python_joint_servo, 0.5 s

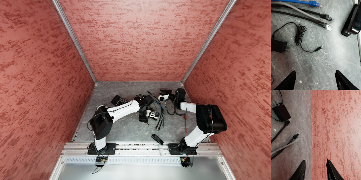R joints -1 101 47 35 -42 -88, 452 -201 157, 71 65 -27, 37 -1 93, 35. L joints -53 108 85 -55 15 48, 208 -38 112, -8 -31 -95, -98 21 1, 68. Camera -54 59 800, 64 -1 -77, 0 -100 1
right.servo_j([-0.022, 1.771, 0.821, 0.609, -0.730, -1.533])
right.gripper.move(0.035)
left.servo_j([-0.917, 1.884, 1.485, -0.958, 0.256, 0.842])
left.gripper.move(0.068)

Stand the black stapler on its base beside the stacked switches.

right.gripper.move(0.036)
left.servo_j([-1.102, 1.953, 1.560, -1.005, 0.192, 0.865])
